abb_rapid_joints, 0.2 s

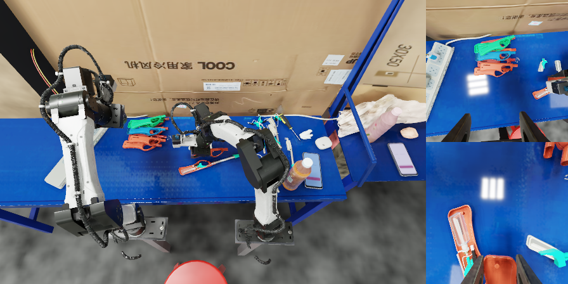R joints 34 110 75 -43 -24 -60, 287 46 55, -7 44 -90, 99 13 -2, 33. L joints 15 76 95 -82 10 14, 276 273 302, 48 -5 -88, -3 -100 4, 52. Camera -155 -32 951, 48 0 -88, 3 -100 2
T_ROB_R: MoveAbsJ [34.2,109.9,74.9,-43.0,-23.8,-60.5], vmax, fine, tool0;
T_ROB_R: g_MoveTo 33.4;
T_ROB_L: MoveAbsJ [15.3,76.3,95.2,-81.9,9.9,13.7], vmax, fine, tool0;
T_ROB_L: g_MoveTo 52.5;

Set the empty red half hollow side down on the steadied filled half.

T_ROB_R: MoveAbsJ [31.9,106.5,79.2,-49.4,-28.4,-49.1], vmax, fine, tool0;
T_ROB_R: g_MoveTo 26.5;
T_ROB_L: MoveAbsJ [20.5,66.4,79.3,-67.7,28.2,27.1], vmax, fine, tool0;
T_ROB_L: g_MoveTo 50.1;
